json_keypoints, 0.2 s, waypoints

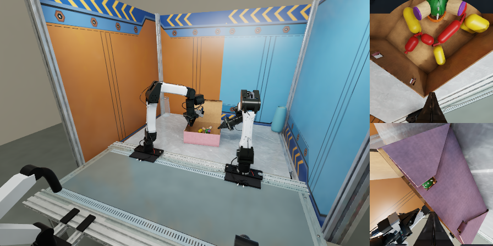R 321 -106 107, -5 83 -56, -48 -51 -71, 0. L 227 81 141, 3 -6 -100, -58 -81 3, 0. Camera -828 -270 634, 86 33 -39, 36 -93 0
{"right": {"points": [327.4, -205.7, 174.0, 326.1, -101.0, 114.5, 316.5, -111.2, 100.2]}, "left": {"points": [223.0, 88.1, 261.0, 221.0, 72.6, 141.6, 232.5, 88.9, 141.0]}}

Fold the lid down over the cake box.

{"right": {"points": [323.6, -206.5, 154.2, 319.7, -107.6, 85.6, 309.4, -119.0, 72.8]}, "left": {"points": [219.8, 93.7, 258.4, 213.7, 84.5, 138.5, 224.9, 101.0, 138.3]}}
